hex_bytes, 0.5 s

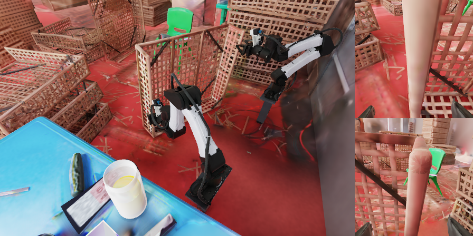R 392 450 1123, -60 -3 80, 80 -9 60, 74. L -134 717 799, -53 22 82, 84 -1 55, 75. Camera 738, 0 69 72, 100 0 0

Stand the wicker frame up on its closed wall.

82E7F16968B68228662D88297FA6E17EA7C87EE2DD
